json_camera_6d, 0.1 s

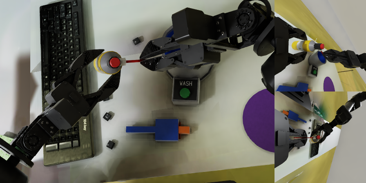R 16 -67 726, -70 15 70, -11 -99 10, 4. L -63 -69 791, 61 -66 44, 65 73 21, 50. Camera 849, -22 -29 -93
{"right": {"position": [0.016, -0.067, 0.726], "rotation": [-0.705, 0.004, -0.710, -0.111, -0.988, 0.104], "gripper": 0.004}, "left": {"position": [-0.063, -0.069, 0.791], "rotation": [0.459, -0.156, -0.875, 0.649, 0.731, 0.210], "gripper": 0.050}}

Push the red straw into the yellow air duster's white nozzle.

{"right": {"position": [0.010, -0.065, 0.724], "rotation": [-0.703, 0.005, -0.711, -0.112, -0.988, 0.104], "gripper": 0.000}, "left": {"position": [-0.063, -0.069, 0.790], "rotation": [0.457, -0.156, -0.876, 0.650, 0.731, 0.209], "gripper": 0.008}}
